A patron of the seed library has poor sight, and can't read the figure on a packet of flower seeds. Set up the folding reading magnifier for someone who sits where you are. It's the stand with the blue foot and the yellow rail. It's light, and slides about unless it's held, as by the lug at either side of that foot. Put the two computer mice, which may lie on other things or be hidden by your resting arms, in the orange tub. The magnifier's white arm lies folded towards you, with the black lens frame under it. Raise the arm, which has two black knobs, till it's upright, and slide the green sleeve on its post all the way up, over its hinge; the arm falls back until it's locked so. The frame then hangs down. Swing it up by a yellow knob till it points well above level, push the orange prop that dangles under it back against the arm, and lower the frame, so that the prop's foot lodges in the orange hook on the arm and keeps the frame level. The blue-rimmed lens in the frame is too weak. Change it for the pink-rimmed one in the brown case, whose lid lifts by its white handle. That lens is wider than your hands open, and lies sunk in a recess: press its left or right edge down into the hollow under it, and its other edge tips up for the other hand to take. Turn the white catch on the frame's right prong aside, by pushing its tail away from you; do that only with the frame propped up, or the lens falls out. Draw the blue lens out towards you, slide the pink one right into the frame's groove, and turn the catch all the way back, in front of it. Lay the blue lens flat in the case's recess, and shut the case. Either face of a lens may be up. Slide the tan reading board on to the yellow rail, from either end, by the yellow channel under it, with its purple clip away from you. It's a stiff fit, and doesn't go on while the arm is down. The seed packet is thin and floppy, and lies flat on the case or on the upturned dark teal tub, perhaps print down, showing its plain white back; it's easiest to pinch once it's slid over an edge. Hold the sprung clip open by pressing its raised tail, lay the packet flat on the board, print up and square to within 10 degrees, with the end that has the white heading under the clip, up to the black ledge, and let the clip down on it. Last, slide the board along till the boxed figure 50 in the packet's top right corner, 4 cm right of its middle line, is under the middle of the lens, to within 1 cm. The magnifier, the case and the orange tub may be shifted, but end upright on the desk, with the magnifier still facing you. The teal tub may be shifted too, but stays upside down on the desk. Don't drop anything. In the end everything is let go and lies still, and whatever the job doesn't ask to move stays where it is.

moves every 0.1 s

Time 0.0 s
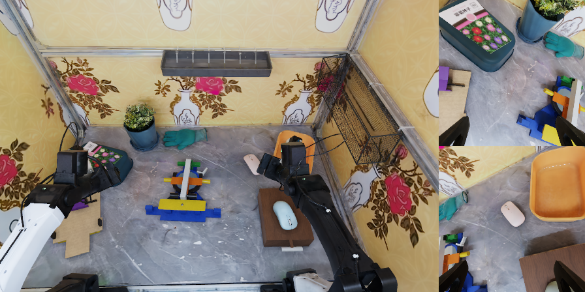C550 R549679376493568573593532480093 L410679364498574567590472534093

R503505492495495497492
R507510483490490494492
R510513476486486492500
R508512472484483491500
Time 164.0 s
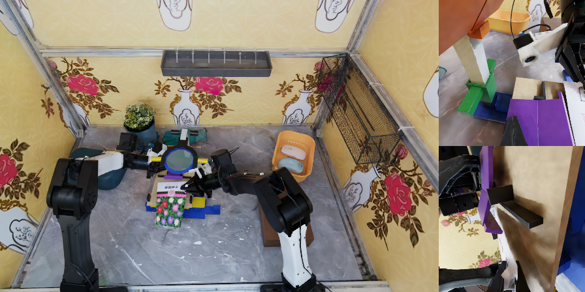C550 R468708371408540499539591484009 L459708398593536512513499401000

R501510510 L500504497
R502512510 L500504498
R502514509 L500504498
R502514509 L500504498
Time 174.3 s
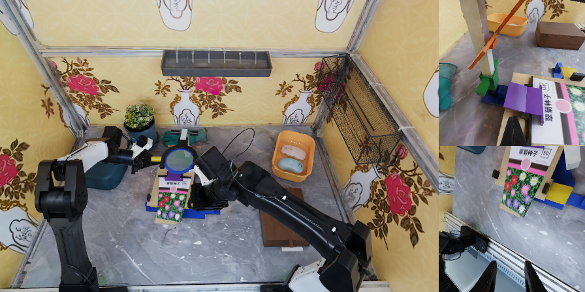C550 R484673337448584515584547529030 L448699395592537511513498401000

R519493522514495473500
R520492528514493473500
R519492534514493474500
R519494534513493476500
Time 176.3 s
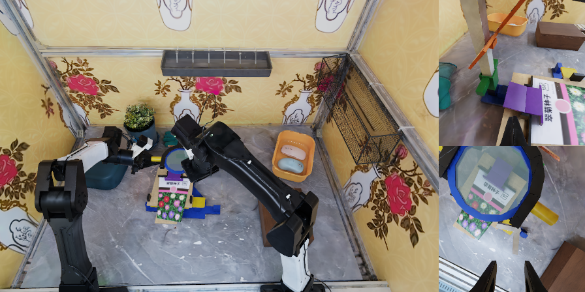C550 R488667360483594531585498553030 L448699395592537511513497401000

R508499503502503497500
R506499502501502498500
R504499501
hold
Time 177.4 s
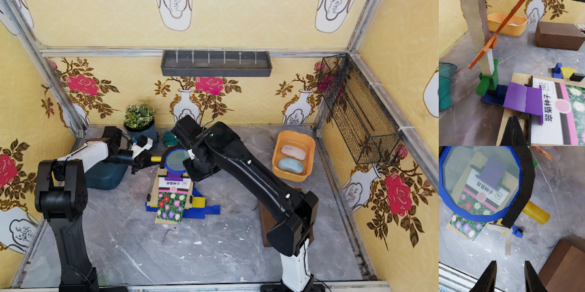C550 R490669361487594532586495551030 L448699395592537511513497401000

R495515506
R495512506
R494511505500498502500
R494510504500497502500
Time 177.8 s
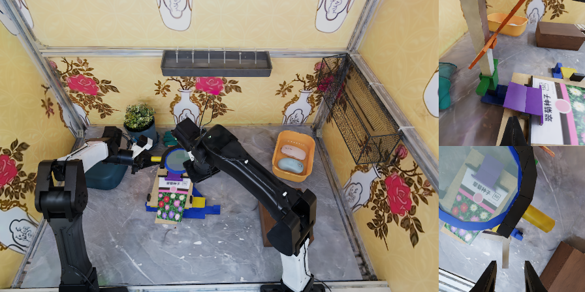C550 R489672363487594532586494550030 L448699395592537511513497401000

R495508503500497502500
R495510502500497502500
R494510502500497502500
R495508501500497502500
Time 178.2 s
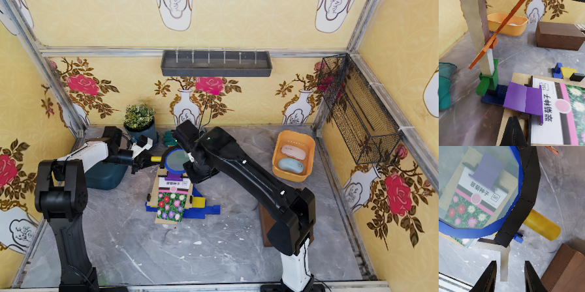C550 R489675364488594532586494550030 L448699395592537511513497401000

R495504501500497502500
R496502500500498502500
R496502499500498502500
R497502498
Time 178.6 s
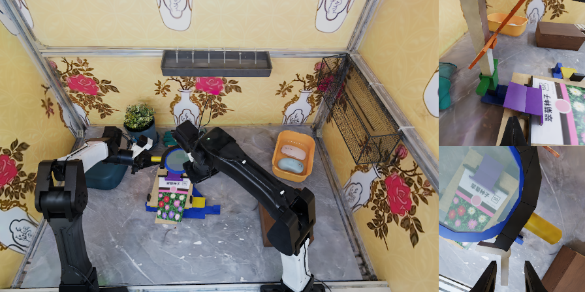C550 R488676364487594533586494550030 L448699395592537511513497401000

R497502498
R497500498
R498497498
R499497499
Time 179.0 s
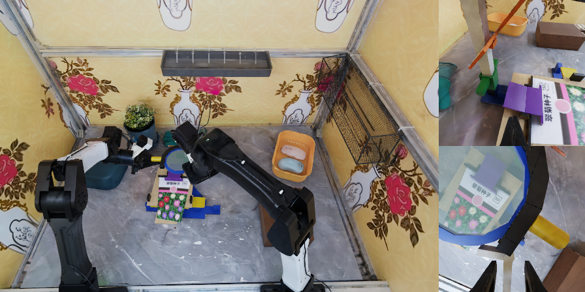C550 R488677364486594532586495552030 L448699395592537511513497401000

R500497498
R500496499
R501496499
R500498499
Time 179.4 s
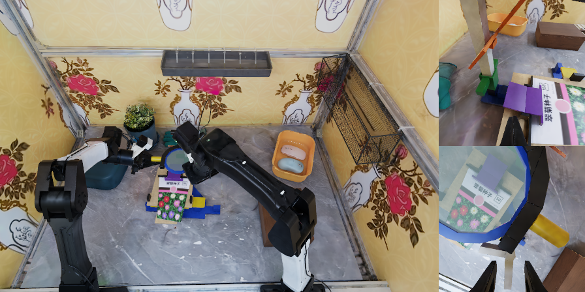C550 R488676364485593532585496552030 L448699395592537511513497401000

hold
hold
hold
R502500501500493498494
R504500502501485496494
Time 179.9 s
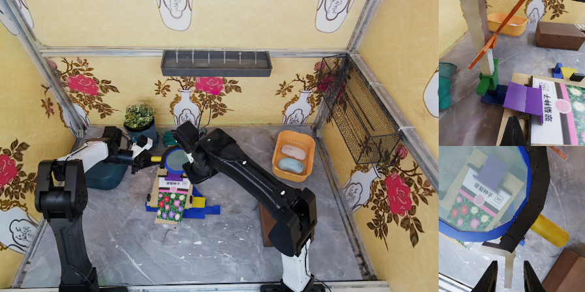C550 R488676364485593532584495555027 L448699395592537511513497401000

R504500503502479495488
R505500503502476495488
R504500503503475495489
R506500505503474495495
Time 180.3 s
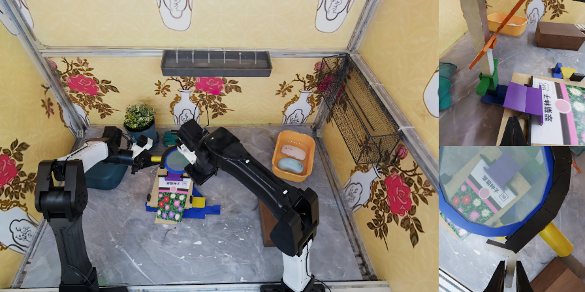C550 R488676364481594529569492572012 L448699395592537511513497401000

R507500507504475494500
R507500508505474494500
R506501508505474494500
R506501508505474494500
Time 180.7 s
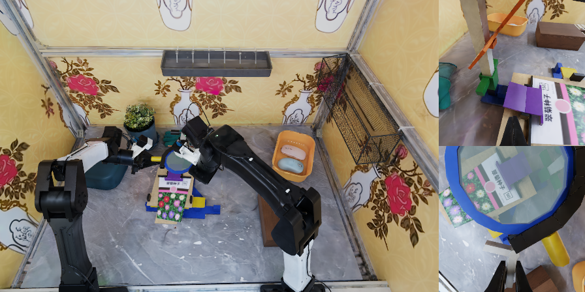C550 R490676365477594526548487587011 L448699395592537511513497401000

R505500509505474495500
R505500509505474495500
R504500510506474495500
R503500510506475495500
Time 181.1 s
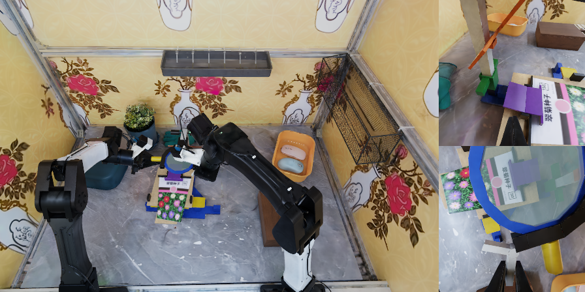C550 R491676367474594523524483595011 L448699395592537511513497401000

R502500511506474495500
R501500512506474495500
R500502512505474495500
R499505510504474495500
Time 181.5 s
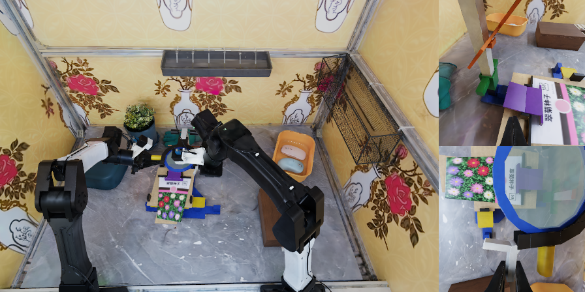C550 R492674369472593523500476597011 L448699395592537511513497401000

R498507509502481496500
R498507507501488497500
R498506506500494498500
R498506505500497499500
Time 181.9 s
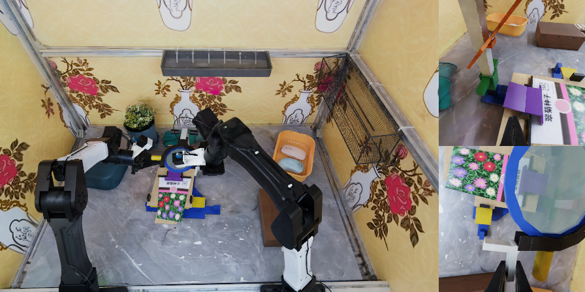C550 R492675370471593521487474596011 L448699395592537511513497401000

R498505505
R498505505
R498505505
R498505504
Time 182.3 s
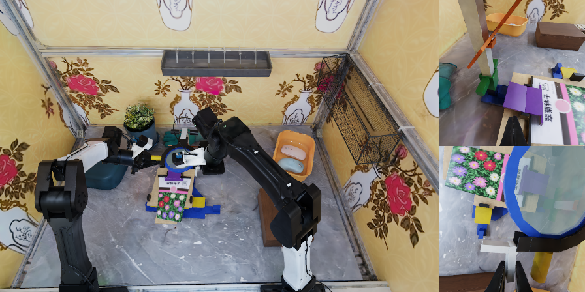C550 R492675370472594521485475596011 L448699395592537511513497401000

R498504503
R498502502
R499500502
R499500502
R499500502
R499500502
R499500502
R499500502
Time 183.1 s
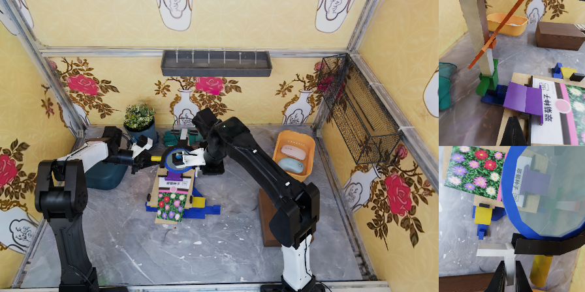C550 R492676371472594520485475596011 L448699395592537511513497401000

hold
hold
hold
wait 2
R500500500500500500507
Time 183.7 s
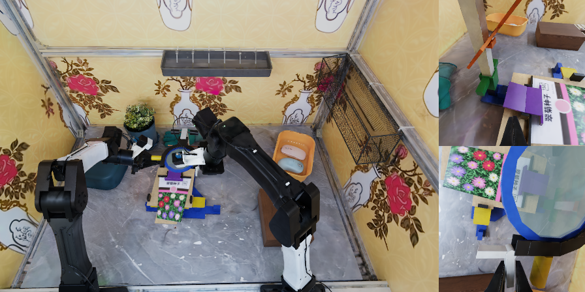C550 R491676371471594521485475596012 L448699395592537511513497401000

R500500500500500500507
hold
R501501498
R501501498
R501500498
R501500498
R501501498
R504490496
R507480493
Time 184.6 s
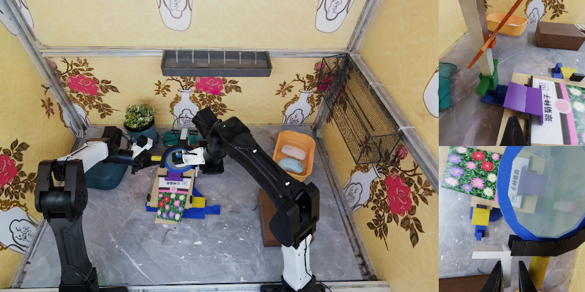C550 R491675371471593521486474595017 L448699395592537511513497401000

R511470491
R514465489
R520477487495508499500
R526493484491515499500
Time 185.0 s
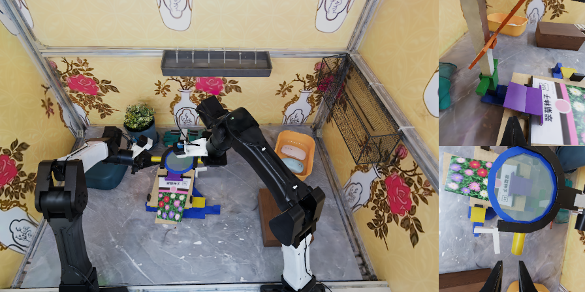C550 R493665372469592525490471595017 L448699395592537511513497401000

R530505480487521499500
R533502480488525500500
R532494480491527502500
R532491480493527503500
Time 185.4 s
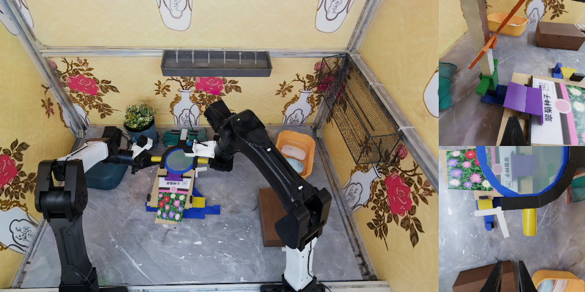C550 R501668369474594521513482597017 L448699395592537511513497401000

R531492480493528504500
R530494482493528504500
R528496484493528504500
R527496484494528504500
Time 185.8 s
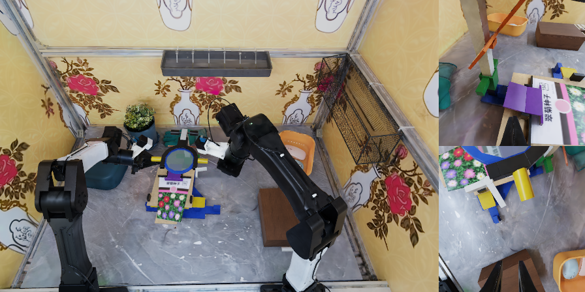C550 R509669365476595521540489591017 L448699395592537511513497401000

R527497483494528504513
R527497483494528504513
R527497483494528504507
R526498482495528504500
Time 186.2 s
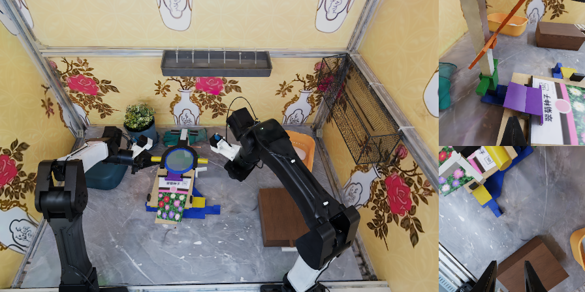C550 R516670361478595522563497577030 L448699395592537511513497401000

R525500481495528504500
R525501481495529504500
R523500483495527504500
R521500484496524503500
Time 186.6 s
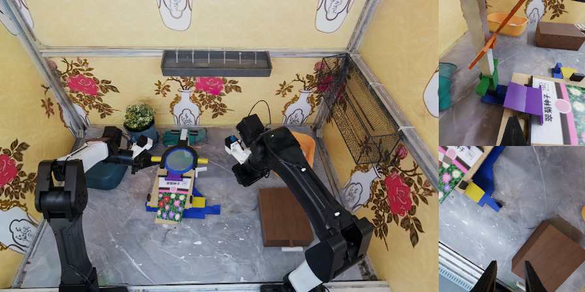C550 R522671357480596522582504558030 L448699395592537511513497401000

R518500486497520502500
R513499488498514501500
R511498489498512501500
R511498489499511501500
